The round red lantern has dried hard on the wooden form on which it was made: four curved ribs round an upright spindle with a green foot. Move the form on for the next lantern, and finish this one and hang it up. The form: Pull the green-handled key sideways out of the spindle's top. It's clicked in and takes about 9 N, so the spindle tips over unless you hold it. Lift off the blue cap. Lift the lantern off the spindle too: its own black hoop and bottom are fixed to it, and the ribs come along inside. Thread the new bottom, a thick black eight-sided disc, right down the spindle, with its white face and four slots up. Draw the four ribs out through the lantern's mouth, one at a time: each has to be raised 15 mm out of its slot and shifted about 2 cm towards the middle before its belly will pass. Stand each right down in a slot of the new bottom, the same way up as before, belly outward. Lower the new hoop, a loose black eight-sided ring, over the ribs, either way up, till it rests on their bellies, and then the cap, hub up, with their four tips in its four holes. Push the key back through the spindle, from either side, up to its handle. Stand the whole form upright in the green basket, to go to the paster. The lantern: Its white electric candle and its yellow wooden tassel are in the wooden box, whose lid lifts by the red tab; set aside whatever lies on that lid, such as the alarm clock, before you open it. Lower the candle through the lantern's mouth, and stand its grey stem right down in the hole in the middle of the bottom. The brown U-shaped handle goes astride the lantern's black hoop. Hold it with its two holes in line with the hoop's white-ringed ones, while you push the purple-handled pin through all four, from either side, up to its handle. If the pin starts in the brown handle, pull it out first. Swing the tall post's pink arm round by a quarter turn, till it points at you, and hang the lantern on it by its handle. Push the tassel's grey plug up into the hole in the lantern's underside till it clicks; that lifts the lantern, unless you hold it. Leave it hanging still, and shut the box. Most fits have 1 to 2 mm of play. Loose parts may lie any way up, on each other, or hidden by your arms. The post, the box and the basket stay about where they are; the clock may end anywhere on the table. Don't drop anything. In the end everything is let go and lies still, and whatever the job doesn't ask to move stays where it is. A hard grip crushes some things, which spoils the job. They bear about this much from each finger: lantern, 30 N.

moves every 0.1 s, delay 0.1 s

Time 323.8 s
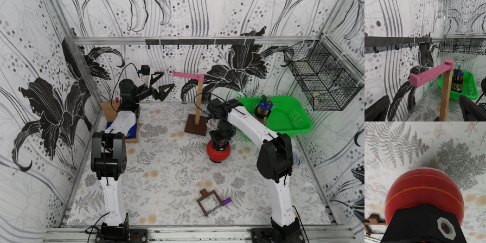C551 R545704381500600498588501547013 L486643428585486552552501415091

hold
hold
hold
hold
hold
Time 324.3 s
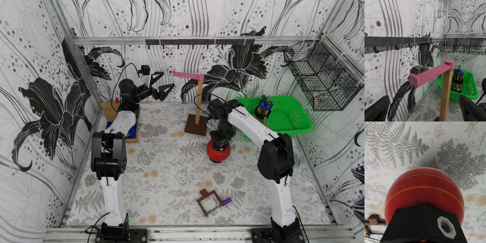C551 R545704381499600499588501547013 L486643428585486552552501415091

hold
R500501500500500500514 L507499506
R500501500500500500507 L515499512499498499500
R501500499 L525498518
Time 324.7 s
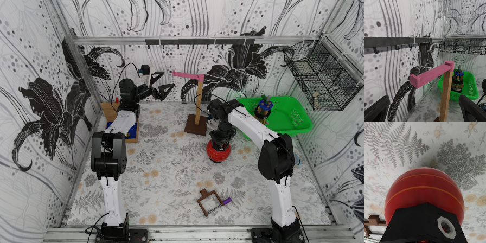C551 R545704381499600499588501547018 L486642429585486551552501415091

R501497499499500499500 L531502521497497500500
R501490497 L531502524498496500500
R502483496 L527501525498495500500
R502474496 L520501519499491499492
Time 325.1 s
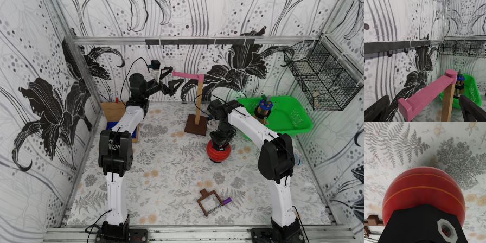C551 R545704381500600499588501547020 L498639434585485550551502414091

R501469497 L514501512500487499492
R502462496502499502500 L505502499500483499485
R503459494504497504500 L498502489500480499489
R504471491502497503500 L493494486502483499494
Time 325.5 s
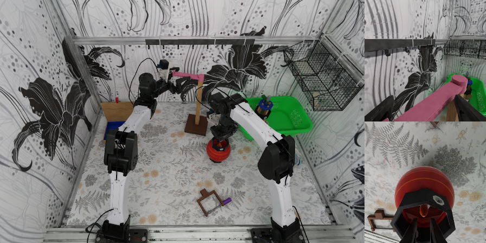C551 R545695382498600502588501548020 L503645436579489561561497421073

R508463486508495507500 L493478481506484499492
R511453482513494511500 L495473478508484499492
R511453481514493512500 L497475476508486499495
R509451484517492514500 L500475474508487499492
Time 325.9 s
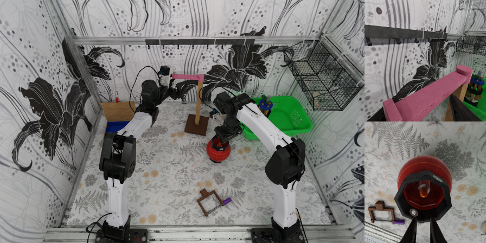C551 R548688377494600505586502551020 L501646433569491572572496430066

R508458484516491514500 L502475473508487499493
R507467484513492513500 L504476473508488499500
R508466482515491514500 L509476470508488499493
R509464480518489516500 L512476468508487499493
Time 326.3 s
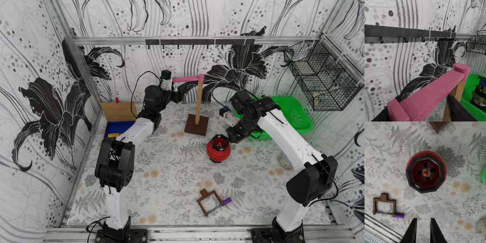C551 R553677370482597518582505556020 L500646429558492581581497442058

R505472484515491513500 L513476472508491499500
R506473484517490514500 L519476470508491499493
R505477483519489516500 L521477469508490499494
R511485476519488517500 L526477466507489498490
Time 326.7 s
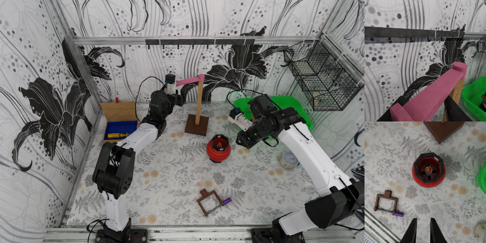C551 R559671362468590529577506563020 L502646424543493590590499457048

R512483473522487518500 L529476466507489498494
R510485474524485519500 L527476471507489497491
R507490476523485518500 L518476477507489497494
R501491485518487514500 L506474484507491496500
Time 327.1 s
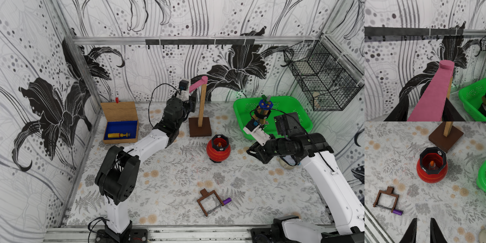C551 R567671352455580540573507568020 L512647416537493593593501463038

R497491488517487512500 L498474491507490496500
R497491491516488511500 L497475493507491496500
R499494488514489510500 L498476493507492497500
R499492489513490509500 L500476494506493496500
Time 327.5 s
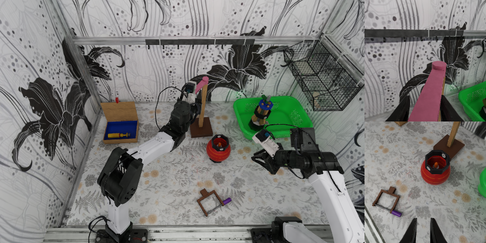C551 R570673347445570546568506573020 L515646414531493595595502470037

R496490491512490508500 L500476495506494496500
R496492493510492506500 L502477496506495496494
R496493494508494506500 L504477496507496496494
R498494494507495505500 L504477496507496496500
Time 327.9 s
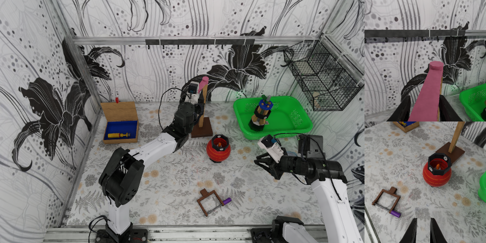C551 R572673345439563548564504577020 L517646412527493596596503473034

R499494495507496505500 L502477497507495496500
R499495494506496505500 L502478497507495496500
R497494494505496505500 L501479497506496496500
R495493495504496504500 L500484498505497496500
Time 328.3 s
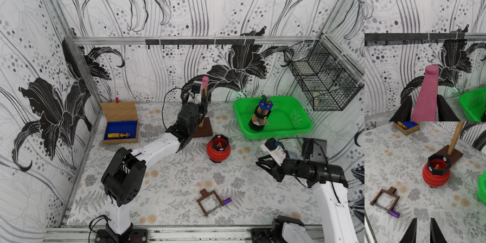C551 R573674344438560550564502577020 L519642412524490597597502476031

R500500500500500500500 L500500500500500500500
R500500500500500500500 L500500500500500500500
hold
R500498500
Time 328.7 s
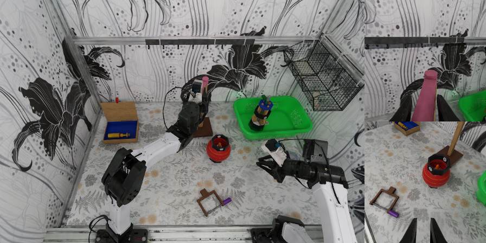C551 R573674343437560550563501577020 L519641411524489597597501476031

R499498500
R499497499
R499497500 L500500500500500500510
R500498500 L500500500500500500510
L500499500500500500506
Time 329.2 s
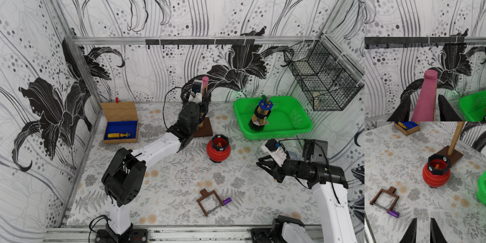C551 R573674343437560550563501577020 L519641411524489597597502476038

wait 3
L503498496501499499500
L505496492502499499500
L508495489503498498500
L509494487503497498500
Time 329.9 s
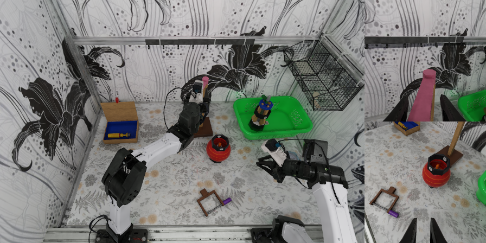C551 R574674343437560550563501577020 L521641410524489597597501476041

L507495489503493499500
L507495490503489499500
L509496493502485499500
L510497496502482499500
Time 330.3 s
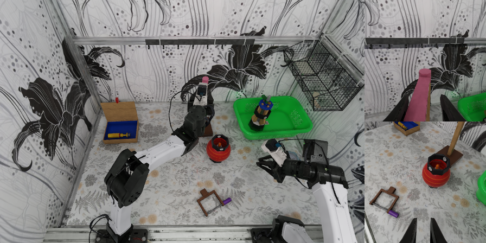C551 R574674344437560550564501577020 L523641407517488598599501483041

L509497498501481499500
L506498499501482500500
L503498499501485500500
L503499499500489500500
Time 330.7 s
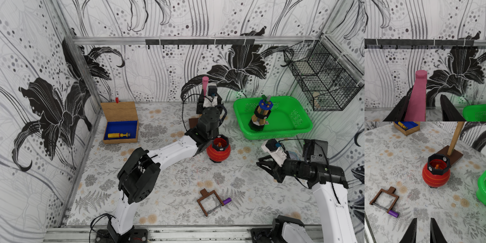C551 R574674343437560550564501577020 L528640407500486599600501500041

L504499498500492500500
L507499498500494500500
L508500498500496501500
L507502499
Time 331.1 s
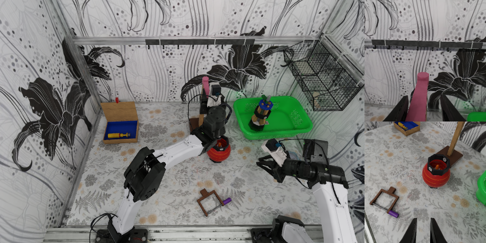C551 R574674344437559550563501577020 L529639407491485599600499509041

L505504499
L504504499
L504504499
L504504499
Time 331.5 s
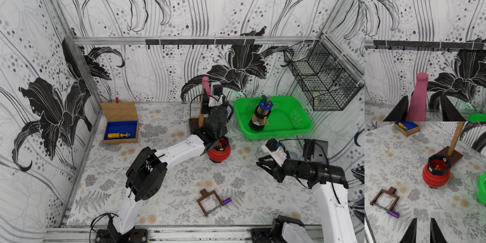C551 R573674343437559550563501577020 L529639407490485598599500510041

L504504499
L504504499
L504503499
L503503500
L502502500
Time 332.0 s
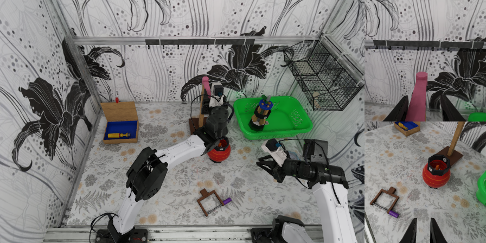C551 R573674343437559550563501577020 L530639407490485598599501511041

L502502500
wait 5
L497500497500500499506
L494501493501501499506
L491502486
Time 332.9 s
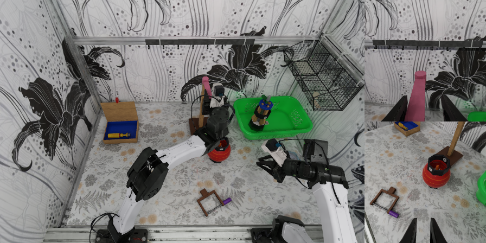C551 R573674343437559550563501577020 L531640407490486598599501510045

L488501480501500499500
L488490471502499496500
L487478463504498494500
L487478460503497493500
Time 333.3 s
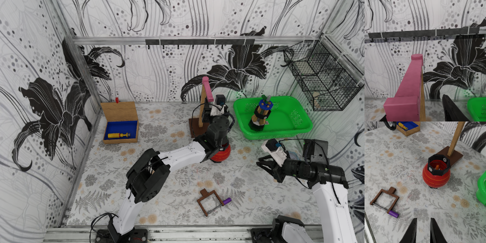C551 R573674343437559550563501577020 L533648400494489599600506507047

L486486461501497493500
L485504472497496494500
L485519481494496494500
L485523490493495494500
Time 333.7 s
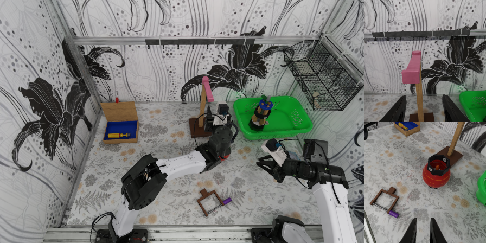C551 R573674343437559550563501577020 L534649391495490599600504505047

L486529493491495495500
L486532495490495495500
L486531496491496496500
L488536496490496497500
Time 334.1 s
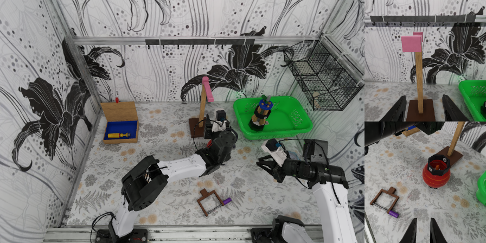C551 R573674343437559550563501577020 L533659389493499600600501507047

L490540496489497498500
L491534497491497498500
L490538507491497499500
L490542518491497500500
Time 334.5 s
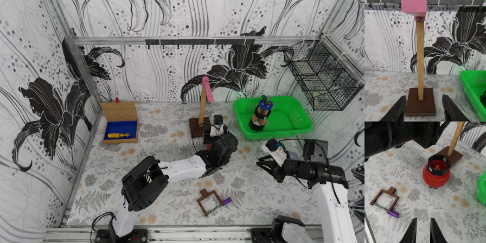C551 R573674343437559550563501577020 L533668388492508599600499508047

L491534516493498501500
L489524526495497501500
L489510534498498499500
L489504543500498497500
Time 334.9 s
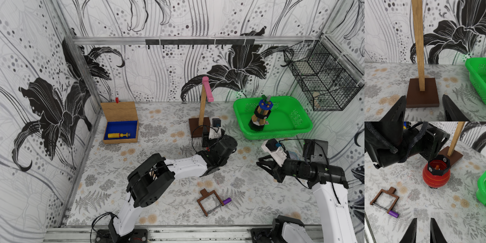C551 R573674343437559550563501577020 L532681394492516598600502508047

L488505545
L491502533
L494499527
L496495523
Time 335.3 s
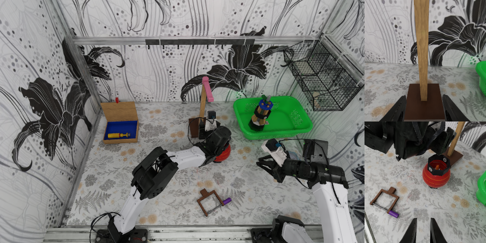C551 R573674343437559550563501577020 L529685405490518598600502510047

L496494524503499499500
L492495524503498499500
L491496518502498499500
L492495514
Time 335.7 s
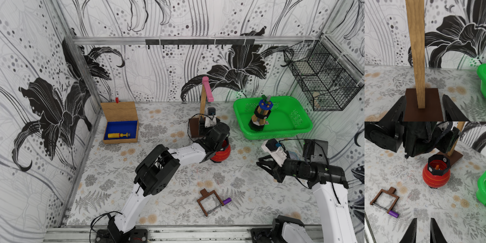C551 R573674343437559550563501577020 L529686412491517598600502509047

L493493513502498499500
L493493514502498499500
L492495514502497499500
L490497514502497499500
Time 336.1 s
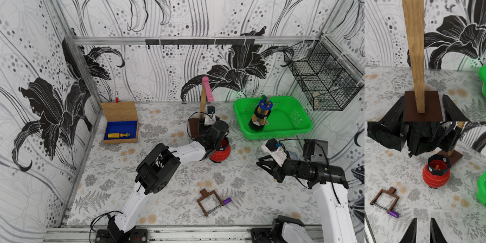C551 R573674343437559550563501577020 L530686414492517598600501508047

L490497514502497499500
L491496512
L492493509
L492492507502498499500
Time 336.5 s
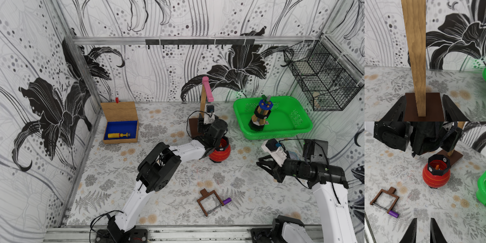C551 R573674343437559550563501577020 L529687416491517598600502509047

L493492506
L493492506502498499500
L492491506502498498500
L493492505502498499500
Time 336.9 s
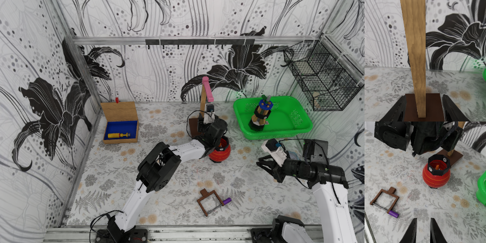C551 R573674343437559550563501577020 L529687417491517598600502509047

L495495503
L498495501
L500496499
L500497499
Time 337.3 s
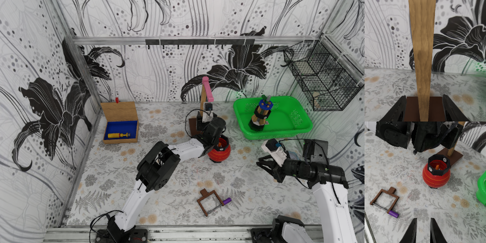C551 R573674343437559550563501577020 L527686418490516598599501510047

L500498499
L500498499
L500498499
L500498499
L500498499
L500498499
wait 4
L499500506
L499501512
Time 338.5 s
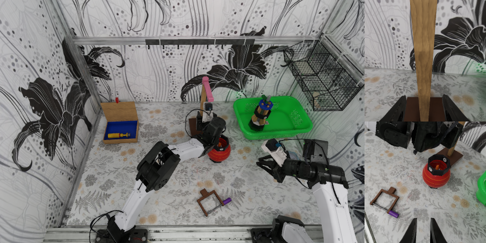C551 R573674343437559550563501577020 L527685418489515598599501511047

L499504518
L497512522
L496521518496501503500
L497524517495502503500
